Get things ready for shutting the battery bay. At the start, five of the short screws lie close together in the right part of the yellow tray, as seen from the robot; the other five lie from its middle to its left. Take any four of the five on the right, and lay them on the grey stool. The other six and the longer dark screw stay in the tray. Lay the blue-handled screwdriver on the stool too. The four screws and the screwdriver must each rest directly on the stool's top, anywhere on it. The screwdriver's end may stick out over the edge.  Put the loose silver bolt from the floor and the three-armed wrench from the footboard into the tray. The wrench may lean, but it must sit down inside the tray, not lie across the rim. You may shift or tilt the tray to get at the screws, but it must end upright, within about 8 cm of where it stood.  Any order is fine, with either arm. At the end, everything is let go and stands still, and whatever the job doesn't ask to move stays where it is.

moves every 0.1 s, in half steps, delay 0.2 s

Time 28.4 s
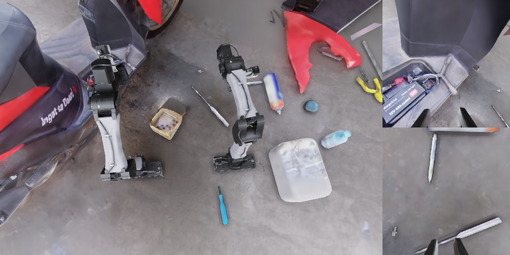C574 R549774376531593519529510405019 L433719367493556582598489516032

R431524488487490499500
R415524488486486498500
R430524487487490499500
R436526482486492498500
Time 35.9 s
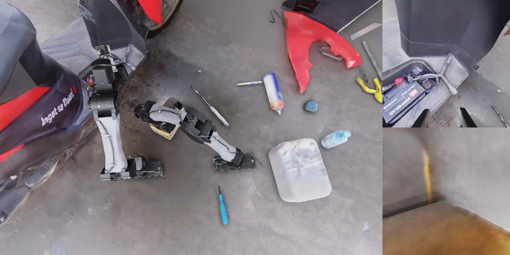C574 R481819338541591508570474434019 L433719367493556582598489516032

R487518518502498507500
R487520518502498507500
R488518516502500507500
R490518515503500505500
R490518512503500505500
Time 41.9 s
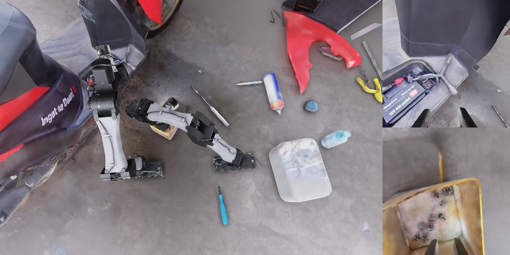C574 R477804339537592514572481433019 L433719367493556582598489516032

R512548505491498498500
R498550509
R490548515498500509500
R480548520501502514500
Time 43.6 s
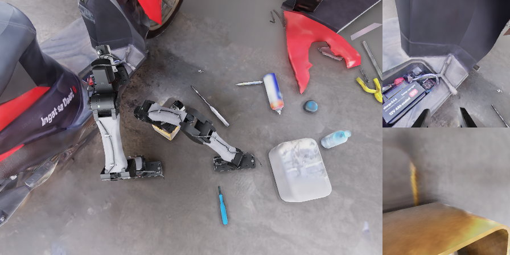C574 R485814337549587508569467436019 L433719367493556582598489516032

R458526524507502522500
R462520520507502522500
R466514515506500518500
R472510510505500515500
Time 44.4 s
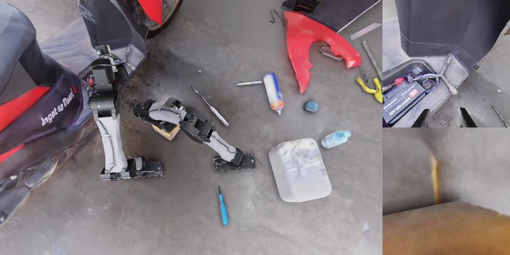C574 R480818340541591510572475435019 L433719367493556582598489516032

hold
hold
R500496500
R500496500
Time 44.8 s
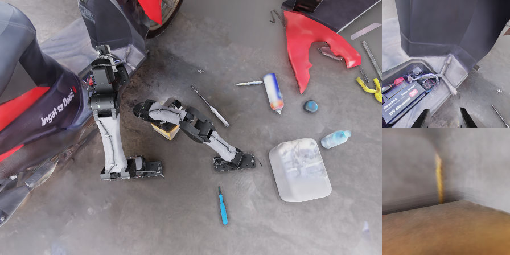C574 R480819340540591510572476435019 L433719367493556582598489516032

R500496500
R500496500
R500496500
R502496501
R502496501
R502496501
R505490497500504500500
R510486495500508500500
R511470491500514500500
R512454489499518502500
R509426487499516502500
R505402485499512504500
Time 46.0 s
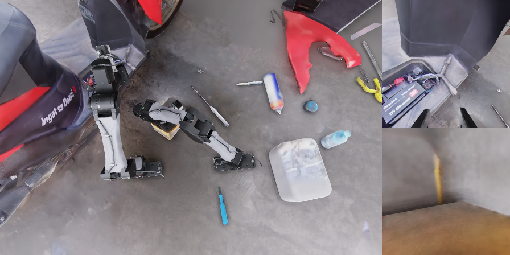C574 R480818340540591510570477433019 L433719367493556582598489516032

R488382477506504511500
R480372462512498516500
R475380452514494517500
R471394448517492517500
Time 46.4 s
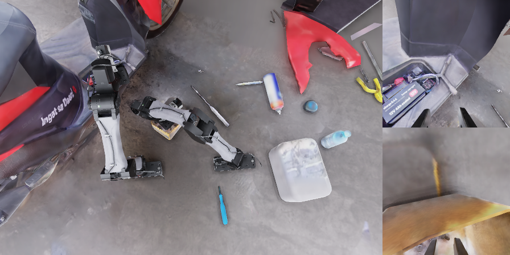C574 R477806339534593512569484430019 L433719367493556582598489516032

R486428467513496509500
R502456486509500502500
R511474499504502498500
R511476502
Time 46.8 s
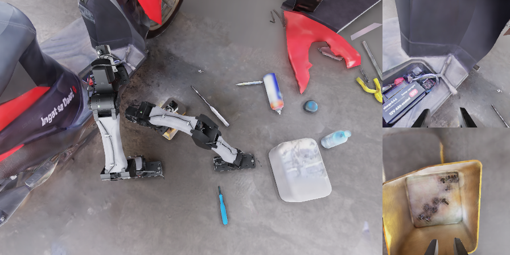C574 R472796332525595519574494432019 L433719367493556582598489516032

R511476502
R510476501
R507478501
R507482501
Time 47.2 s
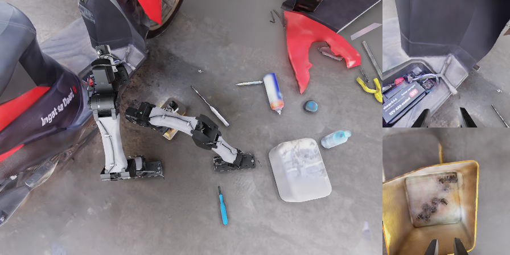C574 R473795332526595519573494432019 L433719367493556582598489516032

R510488498
R511494496
R511498496
R510500498
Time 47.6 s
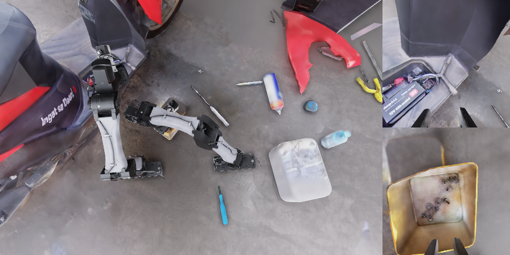C574 R472793333524595521573496432019 L433719367493556582598489516032

R508500497
R508500497
R508500497
R510500498
R510500495
R510500495
R510500495
R510500498
R510500498
R510500495
R510500495500500494500
R510500495
R510500498
R523522507492506488500
R537546519486512480500
R544564522480516474500
R550580522475518471500
R546582511472514471500
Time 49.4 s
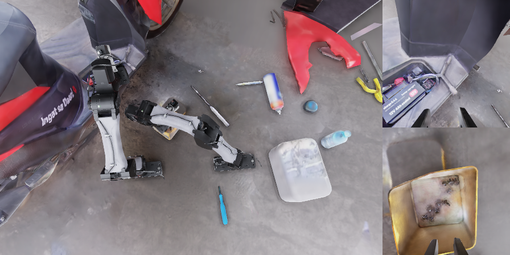C574 R474794336527594520570495429019 L433719367493556582598489516032

R536560495476508476500
R530554484480504480500
R527552481480500483500
R527556481480500483500
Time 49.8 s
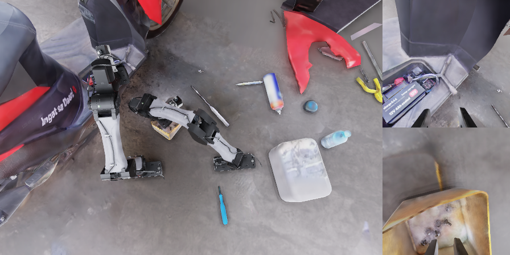C574 R477801340534593513565487425019 L433719367493556582598489516032

R523558486483500486500
R518556489485500487500
R514554491487500491500
R508556494487500494500
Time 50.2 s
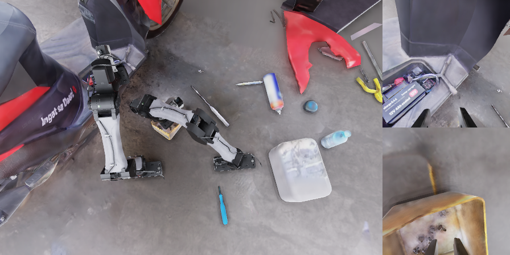C574 R480804339538592511564482425019 L433719367493556582598489516032

R507558495488500495500
R500558497489500498500
R496554499490500499500
R491550498492502501500
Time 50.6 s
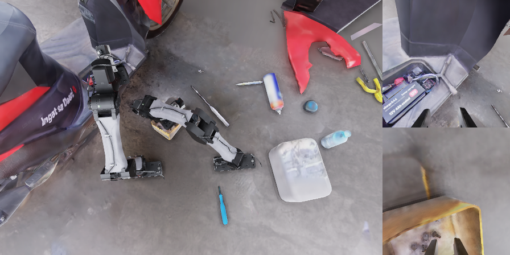C574 R482806339541591509563478426019 L433719367493556582598489516032

R490548499493502502500
R490546499493502502500
R490546499493502502500
R487542499493502505500
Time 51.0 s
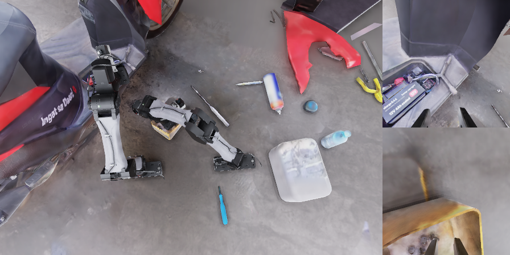C574 R483807338543590508563477426019 L433719367493556582598489516032

R483530504498500509500
R477516509502500513500
R474510512505500512500
R477508512506500511500
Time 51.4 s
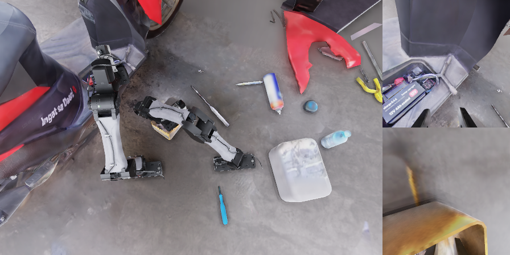C574 R484811337545589503562471427019 L433719367493556582598489516032

R482504508505500510500
R489502506503500505500
R495500503
hold
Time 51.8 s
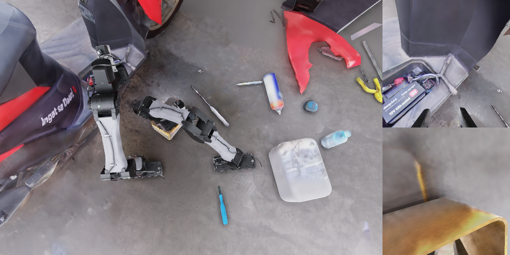C574 R481812338541591505563475426019 L433719367493556582598489516032

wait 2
R502502501
R500506503
R500510503
R503514503
R503518503
